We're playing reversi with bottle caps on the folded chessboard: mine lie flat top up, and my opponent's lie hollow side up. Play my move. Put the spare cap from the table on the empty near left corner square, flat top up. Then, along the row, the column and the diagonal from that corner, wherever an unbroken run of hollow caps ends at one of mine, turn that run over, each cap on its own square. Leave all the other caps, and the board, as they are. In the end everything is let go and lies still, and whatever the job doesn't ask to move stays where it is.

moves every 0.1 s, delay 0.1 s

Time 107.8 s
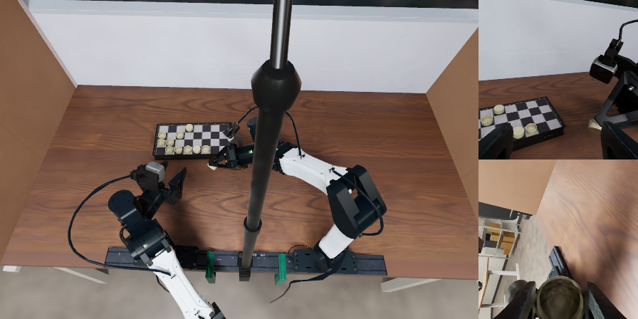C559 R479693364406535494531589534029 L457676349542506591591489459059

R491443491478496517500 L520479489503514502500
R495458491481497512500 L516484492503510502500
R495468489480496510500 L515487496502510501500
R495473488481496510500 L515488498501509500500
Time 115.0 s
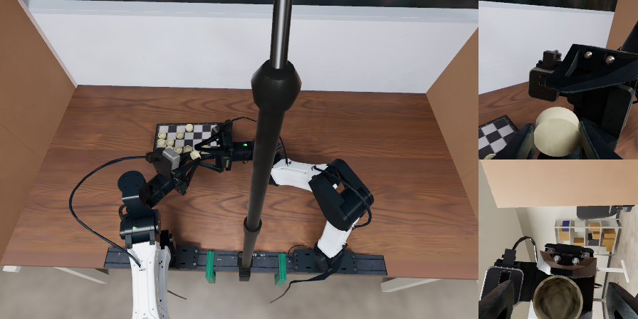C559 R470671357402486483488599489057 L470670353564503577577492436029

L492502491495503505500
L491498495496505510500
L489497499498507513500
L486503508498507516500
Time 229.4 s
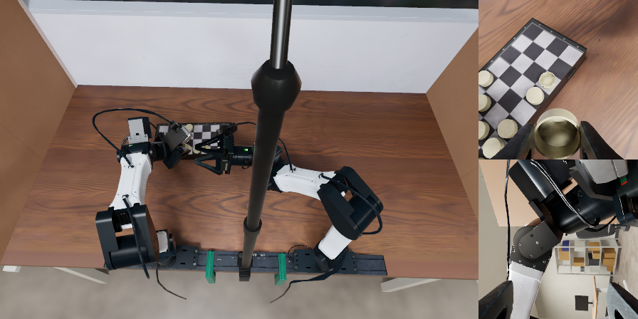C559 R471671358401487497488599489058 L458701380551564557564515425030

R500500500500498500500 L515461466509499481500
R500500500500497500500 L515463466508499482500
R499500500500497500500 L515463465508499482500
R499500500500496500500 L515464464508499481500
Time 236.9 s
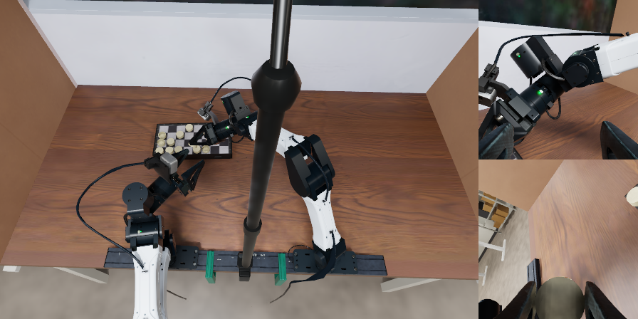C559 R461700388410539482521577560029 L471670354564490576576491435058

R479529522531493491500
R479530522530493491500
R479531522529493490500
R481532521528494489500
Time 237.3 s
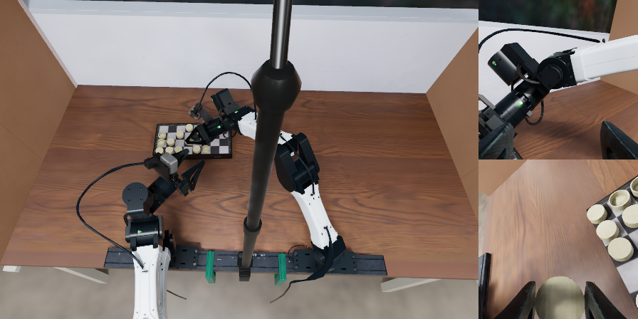C559 R456708395414550488524559577029 L471670354564490576576491435058

R483532519526494489500
R488524512520495491500
R490521509519495491500
R492519507518495491500
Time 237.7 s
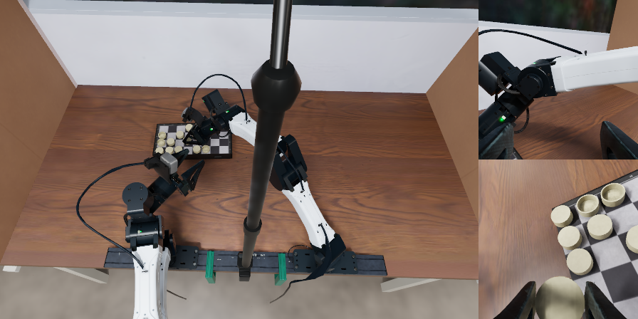C559 R451717402421561498524535591029 L471670354564490576576491435058

R492518506516496491500
R493519502516496491500
R495519500515496490500
R496517499515495491500
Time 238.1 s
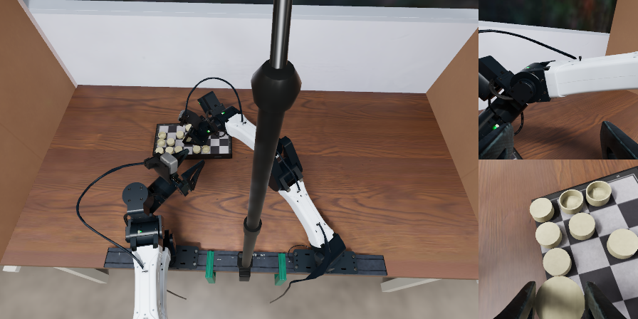C559 R450722405426567505523518596029 L471670354564490576576491435058

R496514498511496493500
R497515497510497493500
R498516496510497492500
R498518494508497492500
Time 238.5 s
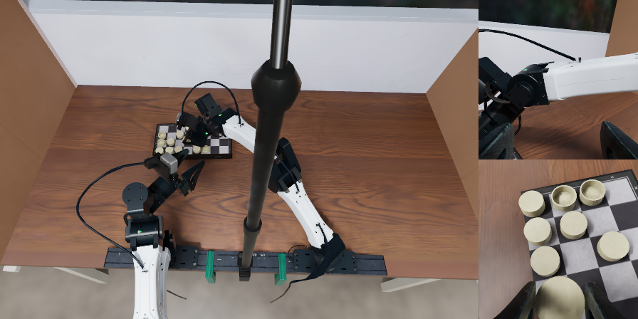C559 R449723406430570512521505598029 L471670354564490576576491435058

R499517493505497493500
R499516493502498495500
R500515493500499496500
R499515493499499496500
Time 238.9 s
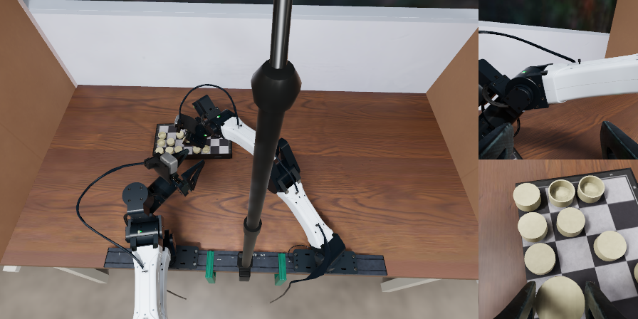C559 R449725406432572515520499598029 L471670354564490576576491435058

R499514492499499497500
R499514492499499497500
R499513492499499497500
R499512492499499497500
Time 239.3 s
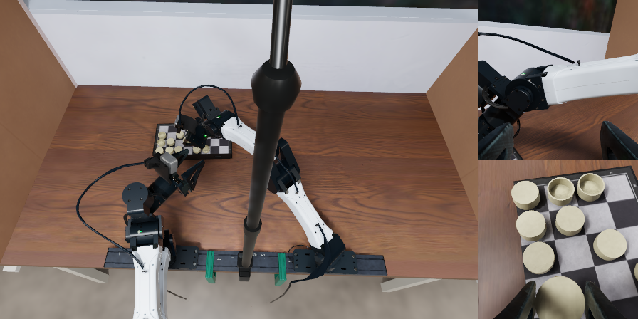C559 R449725406433572515520498598029 L471670354564490576576491435058

R499509493
R499508495
R500505498
hold
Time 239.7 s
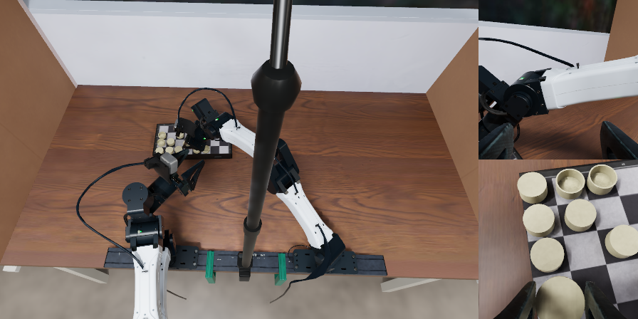C559 R449728404434574514519499598029 L471670354564490576576491435058

hold
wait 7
R500504499499499500500
R500507498
R499510498498499500500
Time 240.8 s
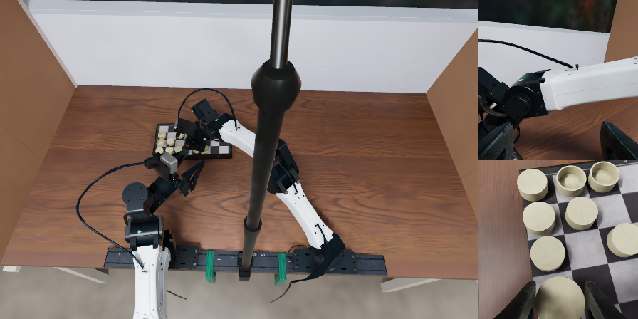C559 R449729404434574513519499598029 L471670354564490576576491435058

R499510498
R499507498498499500500
R499505498
R498504499
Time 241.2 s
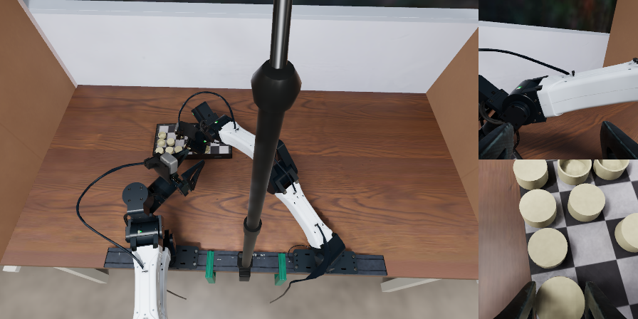C559 R449733404435575512519500598029 L471670354564490576576491435058

R498504499498499501500
R499505498
R498502498
R498498499
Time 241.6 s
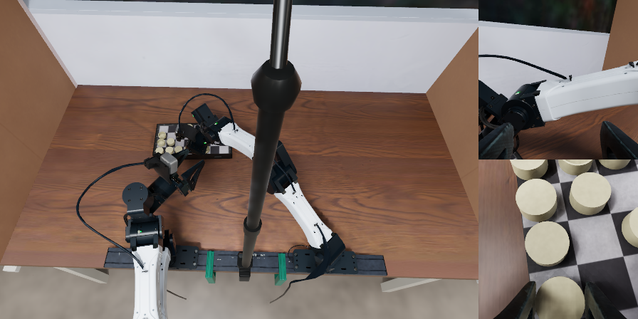C559 R449736404436576512519501598029 L471670354564490576576491435058

R498497499
R498497499
R498497499
R498497499
R498497499
R498497499
R499497500
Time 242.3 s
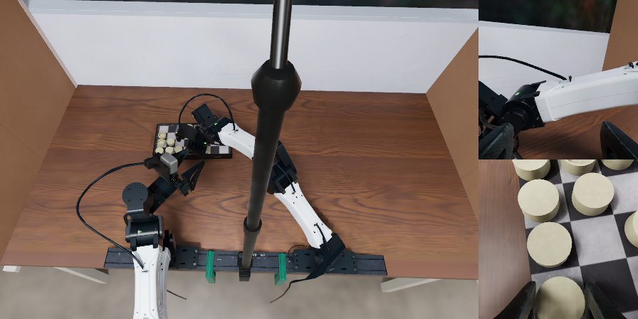C559 R449736403435575511518501598029 L471670354564490576576491435058

R499497501
R499497501
R499497501
R499497501
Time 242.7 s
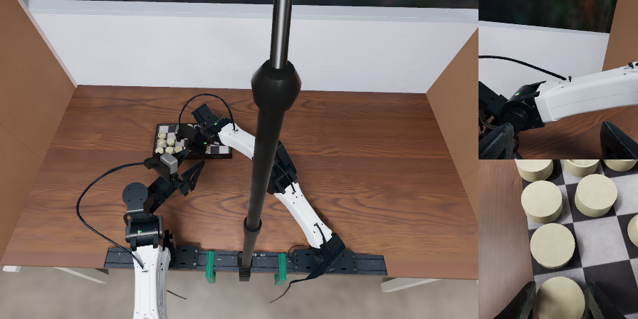C559 R449736403435575510517502598029 L471670354564490576576491435058

R499497501
R499497501
R500497502
R500497502
R500498501
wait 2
R500500500500500499514
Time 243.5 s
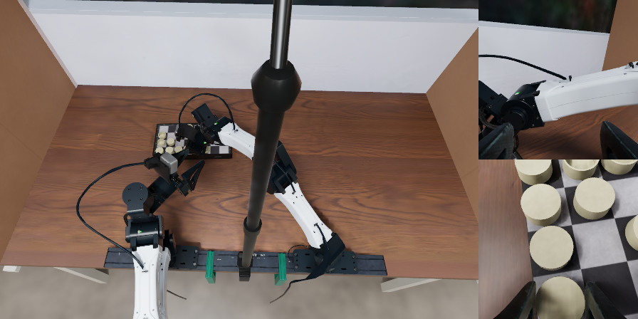C559 R448735403435575510517502598029 L471670354564490576576491435058

R500500500500500499513
R501500500500500499507
R502503499
R502503499
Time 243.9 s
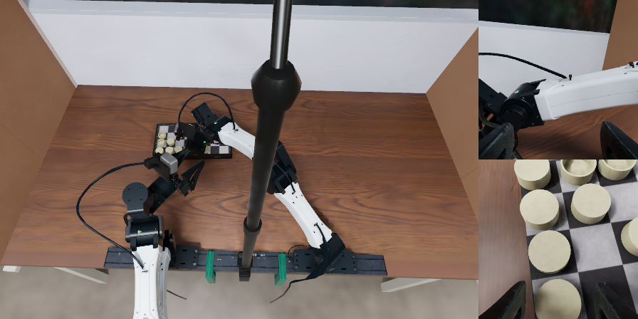C559 R448734404434575511517501598042 L471670354564490576576491435058

R501503499
R500493501501500501500 L499501501500499500500
R499483502503500502500 L498502501
R498473502504500504500 L495504503499496500500
R497463503506500505500 L493507505499494500500
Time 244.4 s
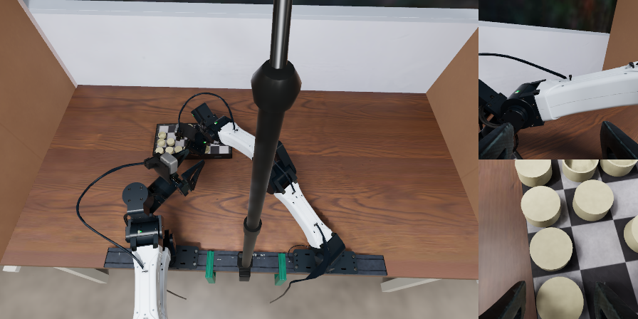C559 R448735403435575510517502598042 L471670354564490576576491435058

R497456503507501506500 L490511508499491500500
R497448504508501507500 L487514510498490500500
R502446501508505509500 L486517511497489500500
R508450497507508509500 L485517510497488500500
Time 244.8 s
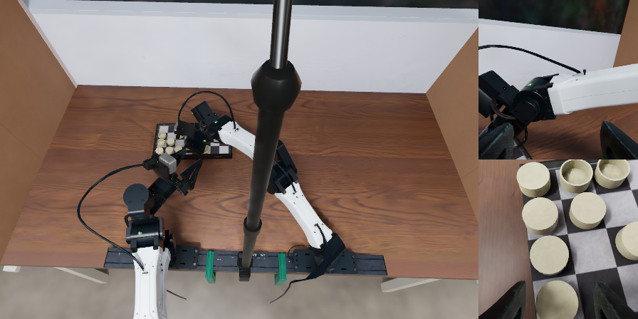C559 R448730404432573513518499598042 L469671355558490581580490441058

R522459489504512508500 L485517510498488500500
R531467483502514507500 L485517509498488501500
R538471480501514505500 L485517509497489501500
R540472480501514505500 L486515508498490501500
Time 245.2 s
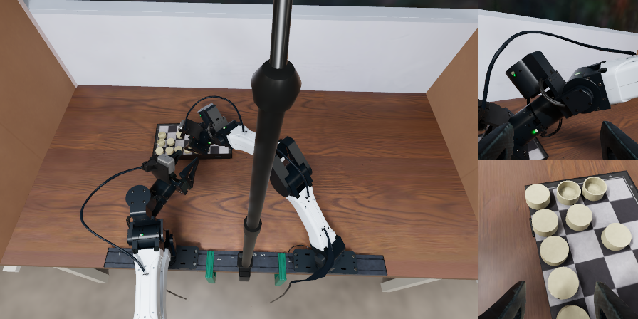C559 R454723400428566522527496596042 L465676358549492587586488450058

R536473483501513505500 L488514507498491501500
R537474482501512505500 L488515506498492501500
R539475483502513505500 L488514505498492501500
R540476484502512505500 L489515505497492501500
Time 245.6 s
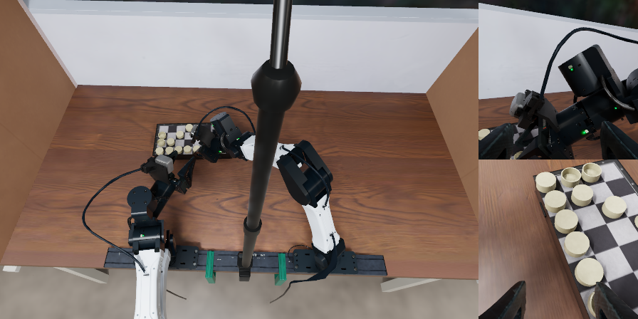C559 R464719392429564529536498593042 L462678360542493590590488457058

R540476486502513505500 L488515505497492501500
R538477487502513505500 L488514505498492502500
R535480488502512505500 L490514505498493502500
R528482492502510504500 L491512504498494501500
